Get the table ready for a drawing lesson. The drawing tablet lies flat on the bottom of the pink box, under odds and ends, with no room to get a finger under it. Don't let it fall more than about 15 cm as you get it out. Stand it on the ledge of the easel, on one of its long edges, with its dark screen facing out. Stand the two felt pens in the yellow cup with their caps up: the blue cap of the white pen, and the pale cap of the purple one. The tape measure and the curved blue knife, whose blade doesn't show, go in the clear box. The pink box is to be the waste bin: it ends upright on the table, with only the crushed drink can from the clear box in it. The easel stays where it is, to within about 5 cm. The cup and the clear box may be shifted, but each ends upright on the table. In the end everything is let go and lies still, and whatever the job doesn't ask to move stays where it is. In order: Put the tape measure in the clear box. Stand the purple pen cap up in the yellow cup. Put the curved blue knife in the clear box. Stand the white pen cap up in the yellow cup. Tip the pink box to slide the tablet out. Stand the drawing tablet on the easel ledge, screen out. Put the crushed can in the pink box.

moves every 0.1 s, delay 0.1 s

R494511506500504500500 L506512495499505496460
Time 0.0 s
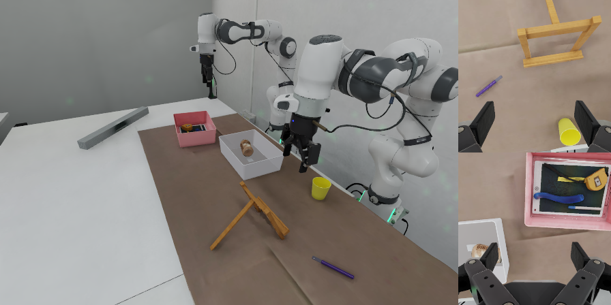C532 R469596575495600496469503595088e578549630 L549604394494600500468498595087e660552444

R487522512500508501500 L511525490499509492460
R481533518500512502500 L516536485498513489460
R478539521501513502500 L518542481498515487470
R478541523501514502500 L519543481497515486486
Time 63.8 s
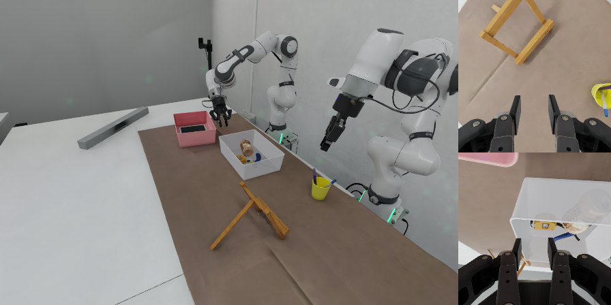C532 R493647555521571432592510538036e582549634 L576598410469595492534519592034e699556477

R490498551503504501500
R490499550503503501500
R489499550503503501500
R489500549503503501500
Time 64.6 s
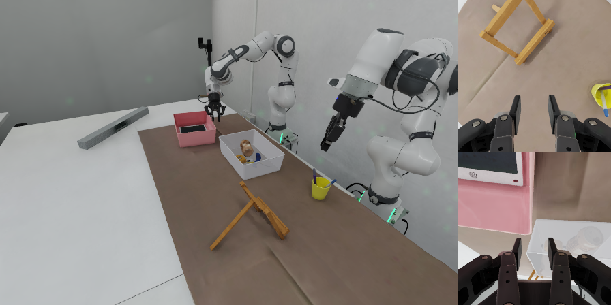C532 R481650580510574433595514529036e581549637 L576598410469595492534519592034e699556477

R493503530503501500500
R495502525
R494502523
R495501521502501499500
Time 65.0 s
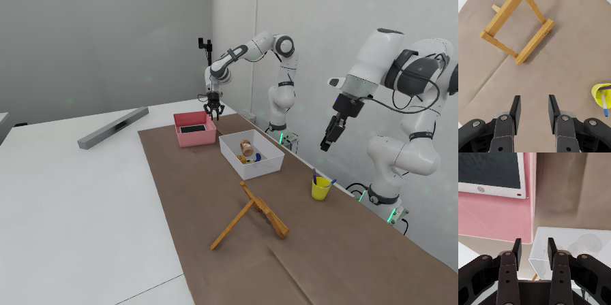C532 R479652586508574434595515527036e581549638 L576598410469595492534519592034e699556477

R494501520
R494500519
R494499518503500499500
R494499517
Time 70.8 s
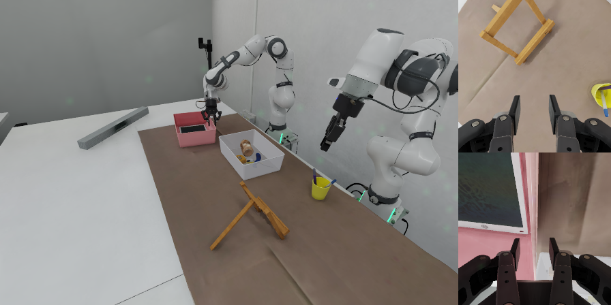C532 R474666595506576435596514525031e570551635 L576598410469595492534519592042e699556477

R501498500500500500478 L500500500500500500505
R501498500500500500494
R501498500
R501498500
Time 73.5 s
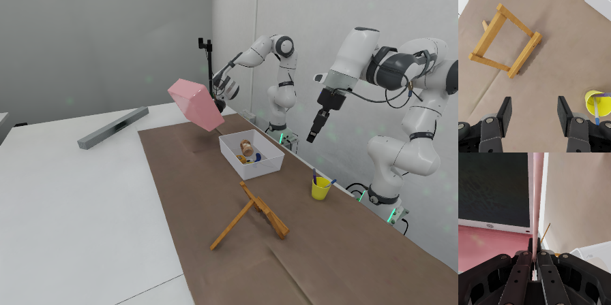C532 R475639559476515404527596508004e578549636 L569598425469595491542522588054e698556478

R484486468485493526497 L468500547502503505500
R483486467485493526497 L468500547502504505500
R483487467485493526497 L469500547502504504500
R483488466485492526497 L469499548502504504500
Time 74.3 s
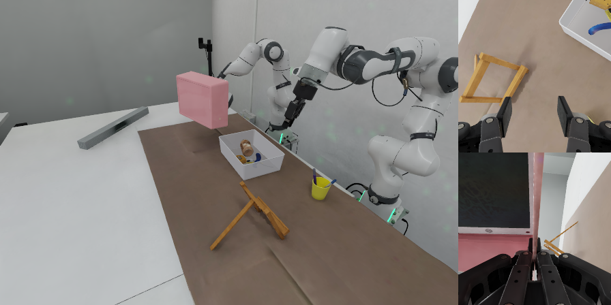C532 R475635545488486402486598488004e561554627 L553598451464593492550526582054e694554477

R500494486501499498497 L469500547502504504500
R513496477507499492497 L470500546501503503500
R524498469512499486497 L470500545501503503500
R533494465515499482497 L470500545500503503500
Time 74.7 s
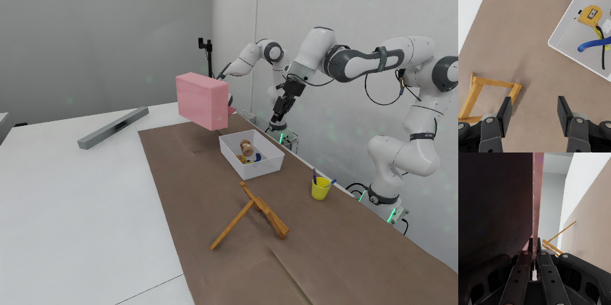C532 R475637541489490401488599491004e562554626 L546598464462592494554528580054e690553475

R539488468516500480497 L469500545500504503500
R542486472516501480497 L469500545500504503500
R542487476516502481497 L469500545500504503500
R542490478516501481497 L469500545500503503500
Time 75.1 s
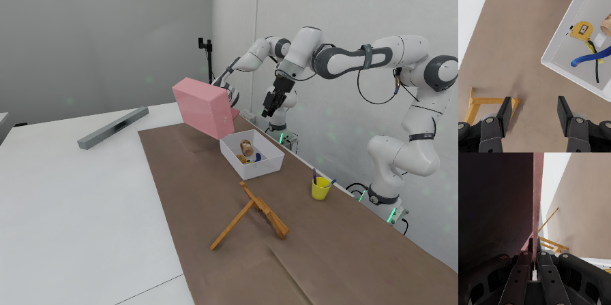C532 R485638530489510401508599509004e573551628 L538598476460592494558530576054e684552473

R541493478516501481497 L469499545501503503500
R540495477517500481497 L469499545501504503500
R539495476517500481497 L468499545501504503500
R538494475517500482497 L468500544501504503500
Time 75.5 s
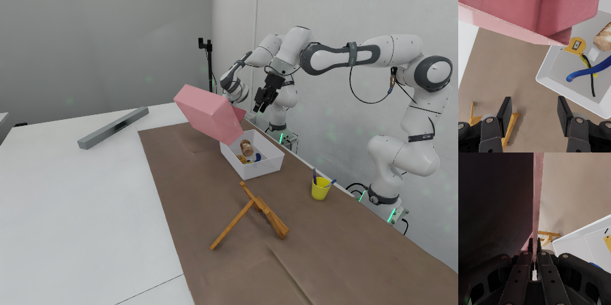C532 R500638521493532405530591528004e584549631 L530598490458591494561533572054e675551469

R535492473516500482497 L468500545502504503500
R532490471516501483497 L468500546502504502500
R518489479511501489497 L468500547502504502500
R506489487506501494497 L469500549503504502500
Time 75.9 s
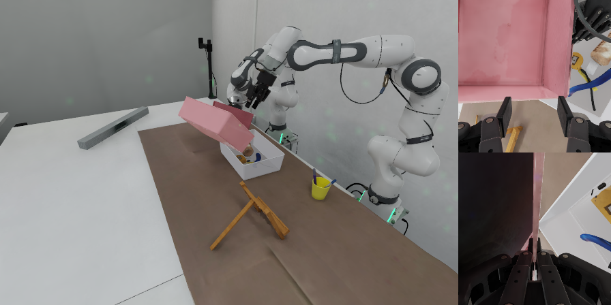C532 R511639514501547411544579542004e588548632 L523597500455589493563536568054e665552464

R496489495 L472501548504504500500
R492490499 L476502545504504500500
R491490499 L480503541503503499500
R491490499 L487503531503502499500
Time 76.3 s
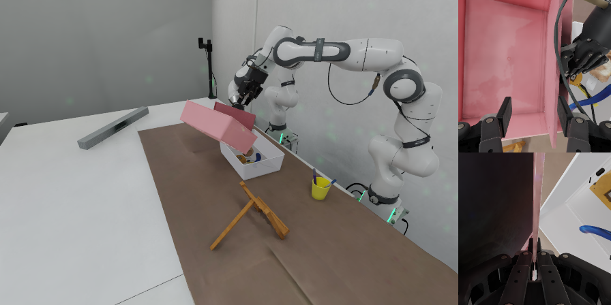C532 R513639512502549413547576545004e589548632 L515597511453588495565538566054e651555457

R492490499 L491502527
R494493500 L492500523501501500500
R497496500 L494498521
L495499521
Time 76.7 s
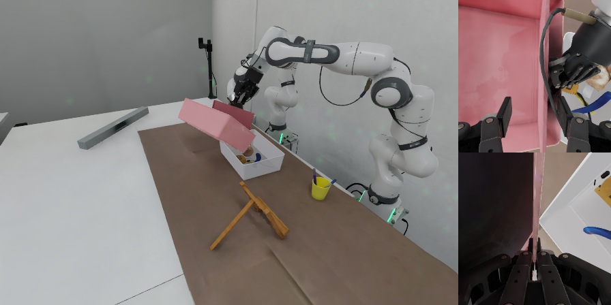C532 R511637511502550413547576544004e589548632 L511598516454589498567536565054e643558456

L495499521501501501500
L495500520
L495500519
L495500518
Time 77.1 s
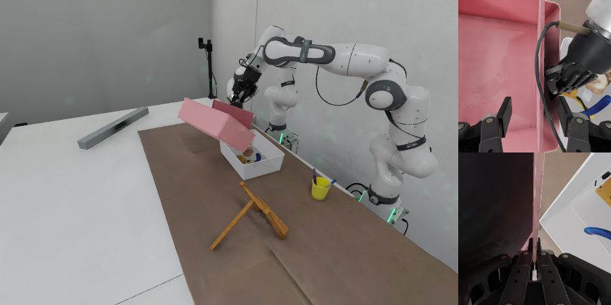C532 R511636511501550413547576544004e589548632 L510598519454589498568537564054e640560456

L497500516
L499500514
L500500512
L501499510
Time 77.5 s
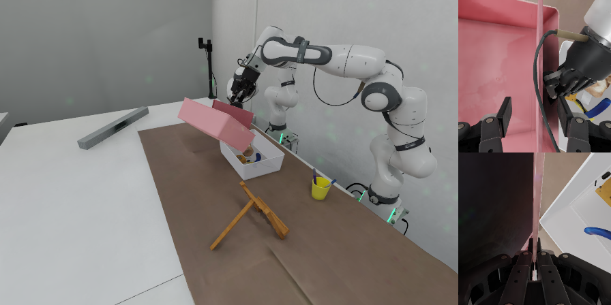C532 R511636511501550413547576544004e589548632 L509598521454589499568536563054e638561457

L501499510
L501499510
L501500509
L501500506
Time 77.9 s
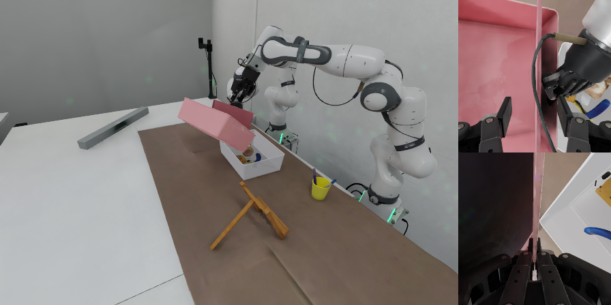C532 R511636511501550413547576544004e589548632 L509598522454589499568537564054e638561457

L500500503
hold
hold
hold
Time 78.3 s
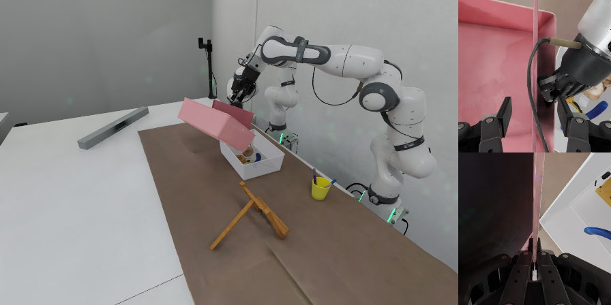C532 R511636511501550413547576544004e589548632 L509598524453588499567536564054e637562458

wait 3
L497510497
L494518495
L492523494
L493520496
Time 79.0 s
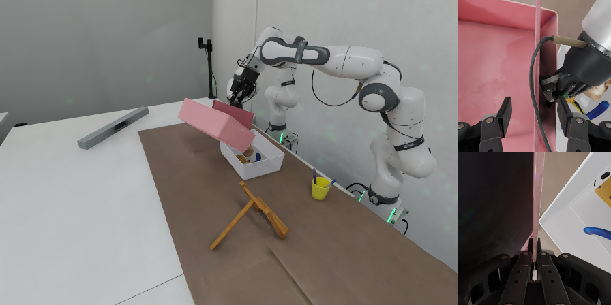C532 R511637512502550413547576544004e589548632 L508600523454589498567536564054e637562457

L493518497500501500500
L495515497
L495513497
L495512498
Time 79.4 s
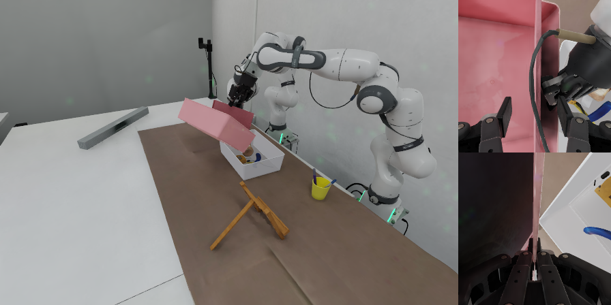C532 R511637511502550413547576545004e589548632 L506605521456590498568535564054e635563457

L496512498
L496512498
L496511498
L496510498
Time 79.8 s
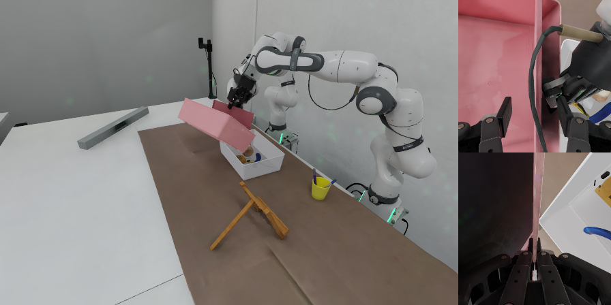C532 R511637511502550413547576545004e589548632 L505608521456590498568535564054e634564456

L497507498
L498505499
L499503499
L499502499
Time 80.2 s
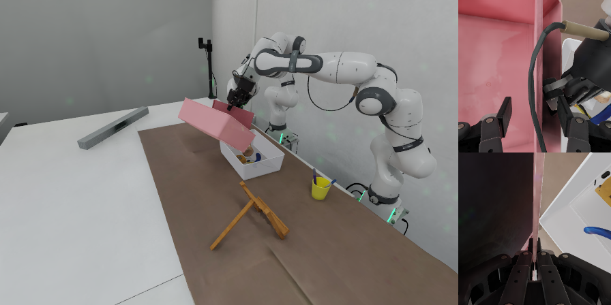C532 R511636511502550413547576544004e589548632 L505610521456590498569535564054e634564456

L499502499
L500502498
L501501497
L502499496
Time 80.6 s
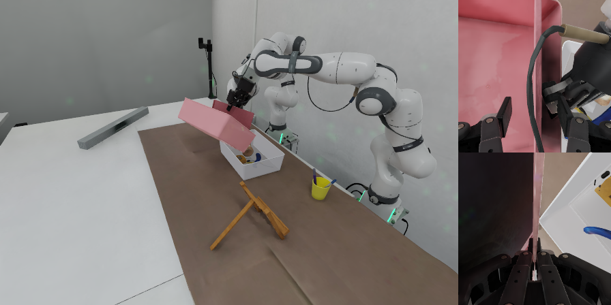C532 R511636511502550413547576544004e589548632 L504610521455589499569535564054e634564456

L502498496
L503497497
L503497499
L503498500
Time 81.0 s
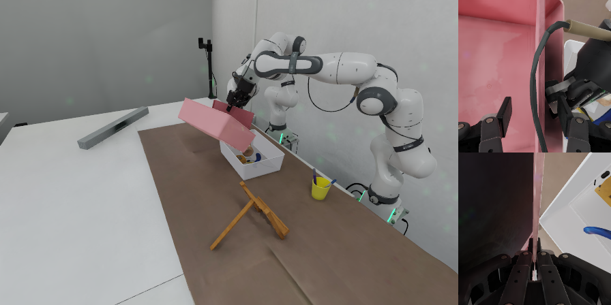C532 R511637511502550413547576544004e589548632 L504610520454589499568536564054e634564456

L502499500
hold
hold
hold
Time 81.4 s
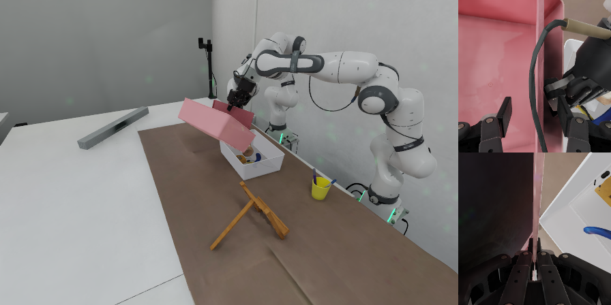C532 R511637511502550413547576544004e589548632 L504610520454589498568537564054e635563456

hold
L500501502
L500500502
L500500502500499499460
L500500502500499499460
L500500502500499499460
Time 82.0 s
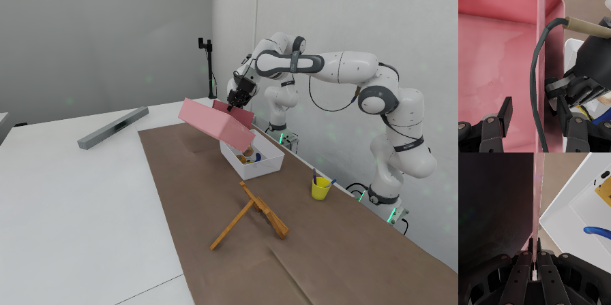C532 R511637511502550413547576544004e589548632 L504610520454589498568537564044e635563456

L500500502500500499464
L500500502500500499481
L500500501500500499488
L499500501500500500493
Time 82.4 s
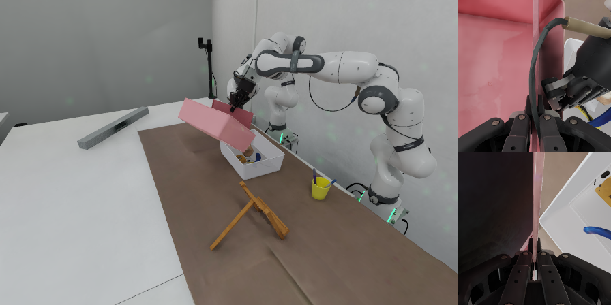C532 R511636511502550413547576544004e589548632 L505610520454589498568537564007e635563456

L499500502500500500493
L499500502500500500493
hold
hold
L498501501
